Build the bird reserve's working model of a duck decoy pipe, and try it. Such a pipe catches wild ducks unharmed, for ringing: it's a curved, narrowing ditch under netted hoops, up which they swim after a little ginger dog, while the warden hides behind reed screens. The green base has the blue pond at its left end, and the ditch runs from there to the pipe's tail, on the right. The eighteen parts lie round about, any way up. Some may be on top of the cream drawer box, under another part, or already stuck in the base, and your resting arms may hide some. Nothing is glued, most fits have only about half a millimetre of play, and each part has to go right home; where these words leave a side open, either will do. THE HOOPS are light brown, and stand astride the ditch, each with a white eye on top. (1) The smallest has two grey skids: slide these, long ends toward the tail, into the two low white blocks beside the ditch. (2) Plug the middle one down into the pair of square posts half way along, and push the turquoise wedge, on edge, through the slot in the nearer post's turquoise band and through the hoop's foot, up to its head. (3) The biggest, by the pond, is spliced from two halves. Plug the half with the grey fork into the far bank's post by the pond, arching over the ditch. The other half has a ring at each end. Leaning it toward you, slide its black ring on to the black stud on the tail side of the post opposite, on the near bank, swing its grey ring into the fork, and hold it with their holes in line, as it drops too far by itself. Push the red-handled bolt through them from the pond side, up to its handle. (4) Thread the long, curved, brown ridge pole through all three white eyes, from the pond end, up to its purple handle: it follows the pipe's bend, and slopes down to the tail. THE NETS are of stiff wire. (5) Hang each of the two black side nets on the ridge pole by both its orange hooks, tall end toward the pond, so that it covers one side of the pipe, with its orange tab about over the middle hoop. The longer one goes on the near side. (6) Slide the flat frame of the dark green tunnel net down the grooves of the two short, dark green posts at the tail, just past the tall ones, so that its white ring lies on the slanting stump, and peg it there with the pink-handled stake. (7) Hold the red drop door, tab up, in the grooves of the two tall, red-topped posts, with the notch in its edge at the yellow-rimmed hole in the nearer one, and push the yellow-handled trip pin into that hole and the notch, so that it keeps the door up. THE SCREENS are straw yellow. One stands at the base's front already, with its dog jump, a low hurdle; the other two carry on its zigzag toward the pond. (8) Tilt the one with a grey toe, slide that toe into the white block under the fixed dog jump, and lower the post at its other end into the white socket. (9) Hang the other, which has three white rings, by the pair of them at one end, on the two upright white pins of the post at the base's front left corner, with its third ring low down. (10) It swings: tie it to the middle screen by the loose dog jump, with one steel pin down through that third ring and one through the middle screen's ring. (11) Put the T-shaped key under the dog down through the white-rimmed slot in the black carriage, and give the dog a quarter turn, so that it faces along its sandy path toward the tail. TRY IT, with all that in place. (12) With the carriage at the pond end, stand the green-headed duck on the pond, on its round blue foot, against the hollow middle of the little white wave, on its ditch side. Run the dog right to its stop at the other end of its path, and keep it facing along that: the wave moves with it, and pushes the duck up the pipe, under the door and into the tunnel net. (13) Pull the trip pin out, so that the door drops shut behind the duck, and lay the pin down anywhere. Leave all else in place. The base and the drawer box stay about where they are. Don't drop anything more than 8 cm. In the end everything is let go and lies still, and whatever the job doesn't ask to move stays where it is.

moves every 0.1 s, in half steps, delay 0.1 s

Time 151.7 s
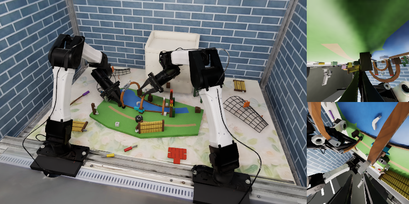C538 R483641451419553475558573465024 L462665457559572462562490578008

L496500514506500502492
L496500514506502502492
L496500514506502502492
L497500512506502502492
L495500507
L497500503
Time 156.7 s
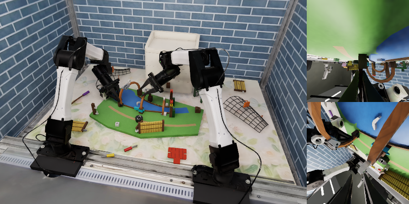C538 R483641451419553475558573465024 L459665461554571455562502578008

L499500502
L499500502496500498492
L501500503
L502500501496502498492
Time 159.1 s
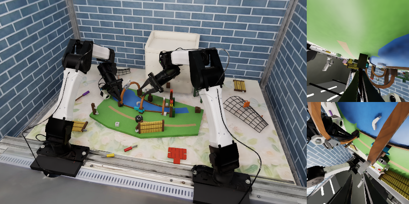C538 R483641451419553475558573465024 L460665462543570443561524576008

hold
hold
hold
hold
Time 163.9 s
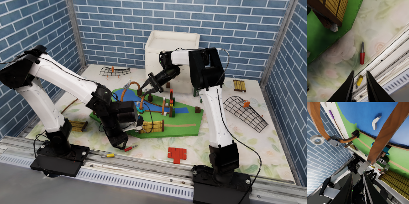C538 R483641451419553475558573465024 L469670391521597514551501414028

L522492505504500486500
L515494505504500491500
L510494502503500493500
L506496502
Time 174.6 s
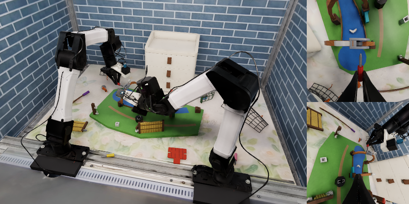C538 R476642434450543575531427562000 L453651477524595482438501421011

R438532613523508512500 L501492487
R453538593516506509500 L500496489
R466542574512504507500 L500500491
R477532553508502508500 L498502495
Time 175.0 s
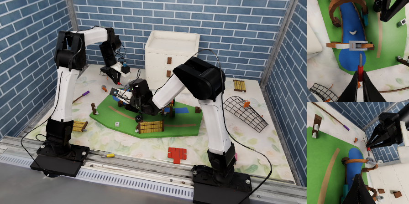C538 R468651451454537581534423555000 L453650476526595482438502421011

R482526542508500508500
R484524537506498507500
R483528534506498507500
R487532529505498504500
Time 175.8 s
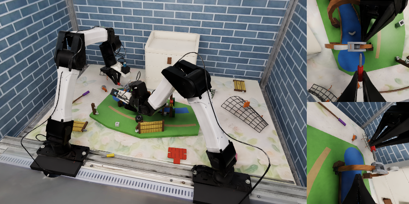C538 R466658462455535582535422552000 L453650475525595481438501421011

R490508502
R490510502
R491512500
R493512501
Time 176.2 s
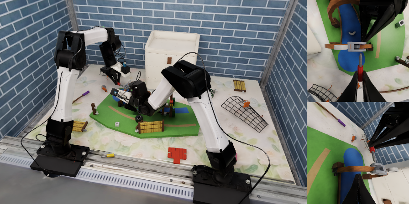C538 R466659462454534582536422552000 L453650475525595481438501421011

R496508500
hold
R498496499
hold
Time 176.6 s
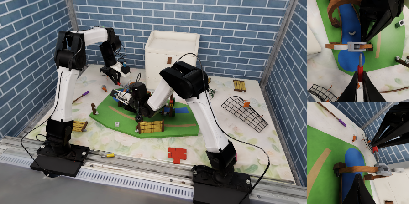C538 R465659462454533582537422551000 L453650475525595481438501421011

hold
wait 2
R498506504497500501500
R496508509
R496508509495500502500
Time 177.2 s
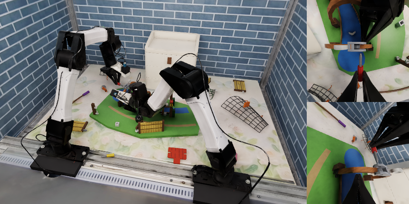C538 R465659463453532582537422551000 L453650475525595481438501421011

R498512510
R500514511
R499514508499502497500
R497516503
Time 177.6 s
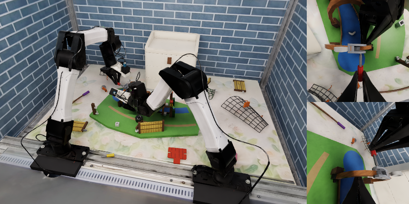C538 R463659464452531582537423551000 L453650475525595481438501421011

R498512499502502494500
R500506500506502492500
R502502501508504491500
R500500500510502491500
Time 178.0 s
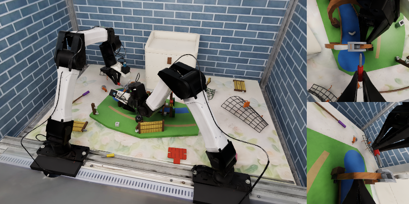C538 R463660465453532582535421551000 L453650475525595481438501421011

R499498497510504491500
R499498497510504491500
R500500496510504491500
R502500496508504491500
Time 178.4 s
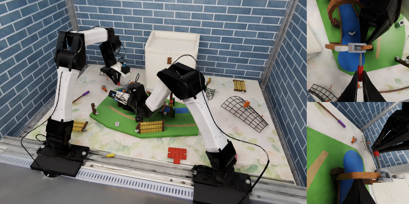C538 R463660464454529584533418547000 L453650475525595481438501421011

R502502496508504491500
R500502496508502491500
R500504496508502492500
R500504496504502495500
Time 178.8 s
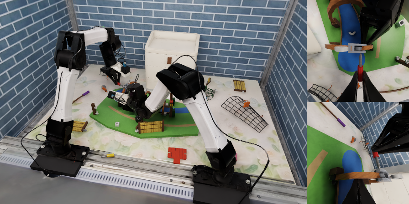C538 R463660465455528585531416544000 L453650475525595481438501421011

R500504496
R500504496
R500504496
R500504496
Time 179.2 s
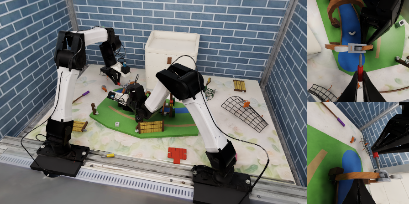C538 R463660465456527585530415543000 L453650475525595481438501421011

R500504496
R500504496
R500504496
R500504496
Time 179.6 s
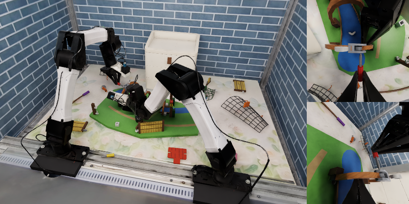C538 R463659464457527586530415542000 L453650475525595481438501421011

R501504498
R501504498
R503504499
R503504499
R503504499
R503504499
hold
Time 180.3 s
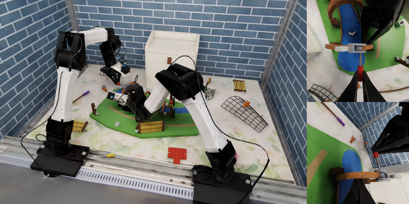C538 R463660464457527586530415542000 L453650475525595481438501421011

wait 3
R500500500502500496500
R500498500504500495500
R500498500507500494500
R499498497507500494500
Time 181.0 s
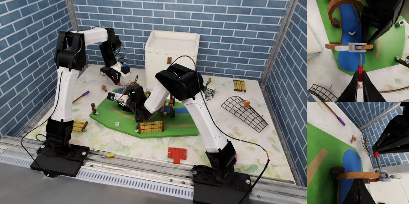C538 R463660464456527586529414542000 L453650475525595481438501421011

R497498497507500494500
R497498497507502494500
R500498500506502496500
hold
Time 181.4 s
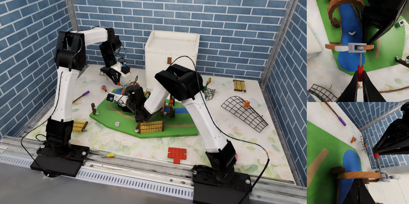C538 R463660464456526586526412540000 L453650475525595481438501421011

hold
hold
hold
R500498500
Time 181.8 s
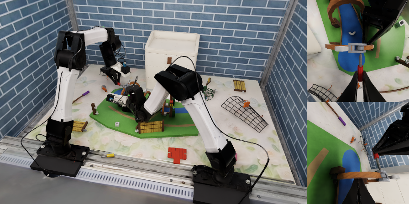C538 R463660464457525587526411538000 L453650475525595481438501421011

R499498497503502497500
R499498497506502496500
R499498497506500496500
hold
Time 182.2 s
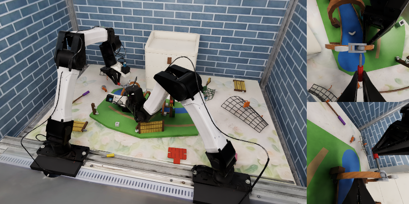C538 R462659463458524588525410536000 L453650475525595481438501421011

hold
hold
hold
hold
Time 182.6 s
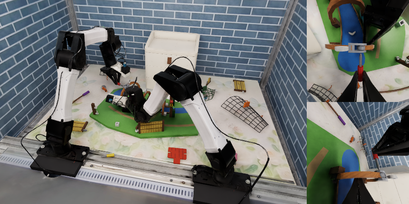C538 R462659463458523588524410535000 L453650475525595481438501422011

L503502499499502502490
L503504499500504500490
L503502497
L507502494
L508502492
L510502491498502499490
L509498495
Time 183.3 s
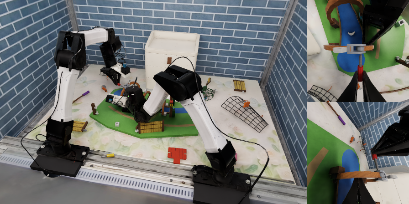C538 R462659463458523588524410535000 L453651474525595480437500422011

L508496497
L505496498
L505496498
L505496498
L505496498
L505496498
L505496498
L504496500
L503496499
L503498499
L503498499
L503498499
L503498499
hold
L503498499
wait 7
L503498497
L506498496
L506498496
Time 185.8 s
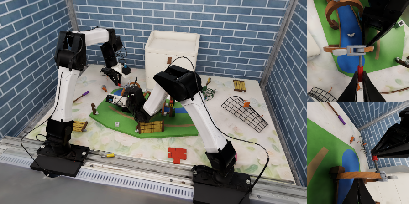C538 R463659463458523588524410535000 L455651474525595480436500423011

hold
hold
hold
L505498498
L509498493
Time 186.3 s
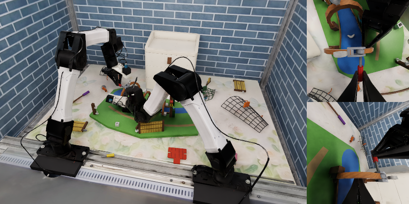C538 R463659463458523588524410535000 L455651473525595479436500423011

L509500493
L513500490
L513502490
L509502493
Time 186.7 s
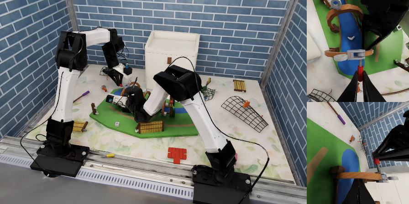C538 R463659463459523588524410535000 L456650472525595479436500423011

L510504491
L509504493
L506504496
L508504492
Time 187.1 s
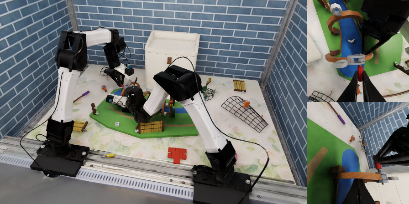C538 R463659463459523588524410535000 L458650471525594479437500423011

L513502490500500500490
L513502490
L510504491
L509502493
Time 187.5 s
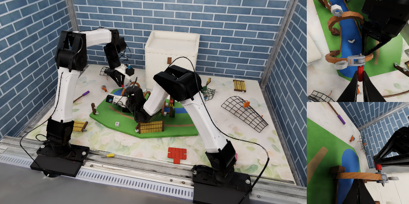C538 R463660463459523588524410535000 L459650470525595479437500422011

L509504493
L509504493
L507502494
L507504494
L506504496
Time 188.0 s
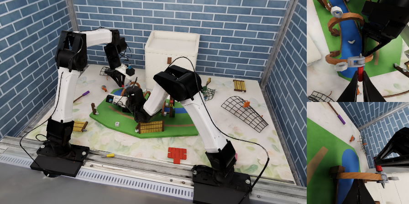C538 R463660463459523588524410535000 L459650470525595479437500422011

L504502495
L503504497
L503504497
L503504499
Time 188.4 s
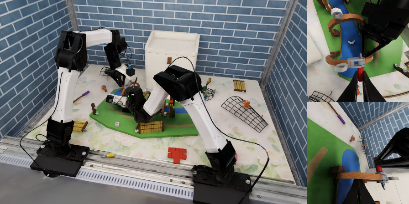C538 R463660463459523588524410535000 L460650470525595480437500422011

L503502499
L503502497
L503500497500498500490
L507500494
L510500491496498498490
L509500493
L509500493
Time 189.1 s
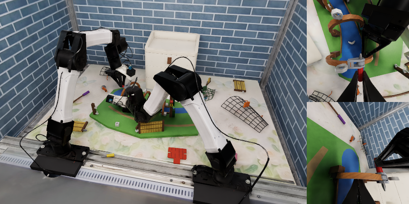C538 R463660463459523588524410535000 L460650469525595480438500422011

L509500493
L509500493
L509500493
L508500492
L509500493
L509500493
R507496490 L509500493497500497514
R518492479500502500500 L508500492497500497509
R524486460 L495484491494500499507
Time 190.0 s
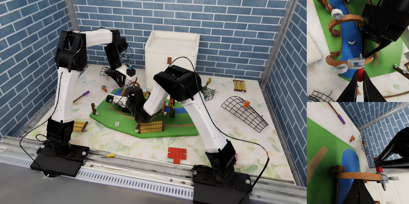C538 R463660463457524587523410536000 L462650468526594479437500423021

R531474448 L467466501494498508500
R528450447502506501500 L458454536502478501510
R528436451504508502500 L452450575509458493510
R534444447499502493500 L426488596509432489506
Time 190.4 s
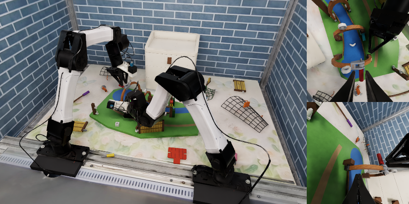C538 R464659453453526585521410539000 L463644470530594481440503420029

R540462437494496480500 L398518609506414485500
R530444450492476473500 L379544602505404485500
R514418469495458472500 L375544596508402482500
R503428477497442472500 L374530589513400480500
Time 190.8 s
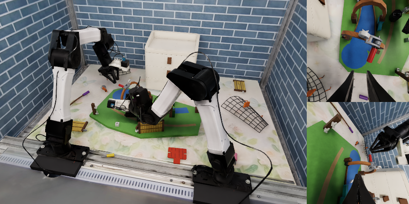C538 R465648444445530578511410542000 L448652481542591493481501402029

R502454479499434471500 L371520590517400477500
R515490480502430470500 L363516580517400475500
R527510479505428469500 L357520573517400475500
R566500509511444474500 L353520556516400472500
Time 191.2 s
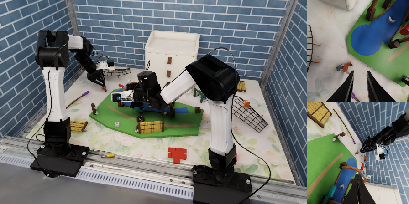C538 R468642444426536556489410543000 L431659488550585515530499405029

R594478539519458482500 L350516549518402473500
R612462557524470489500 L356516536519408476500
R617458562527478492500 L362516527518414477500
R614470554526480491500 L402520525514438487500
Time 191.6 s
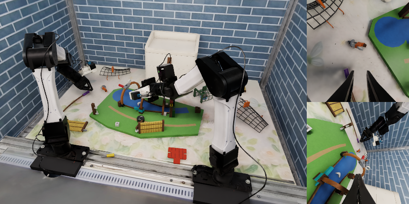C538 R485641455420536548480408534000 L413666488550578538569490428029

R614482549523482492500 L436522527511460494500
R611492541518484495500 L458506532513476501500
R608506534513484495500 L468500528511486505500
R585514520507488494500 L467500521508490506500
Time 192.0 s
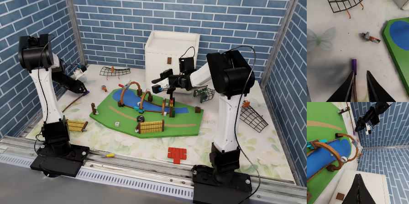C538 R504636465417529547479405521000 L408669489548574547578488439029

R567512507502492494500 L468502519508492508500
R537508496500494496500 L468502514505492509500
R518506495 L468504514505492509500
R508506497 L471504511503492508500
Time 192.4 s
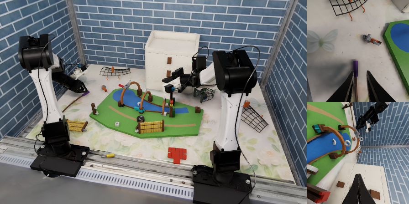C538 R512637466415528545478404518000 L408668491548573548579489439029

R507508499495502496500 L476506509501494507500
R508508501495504496500 L479506504499494506500
R510510502495504496500 L484506502500496504500
R510508502495504496500 L491506500
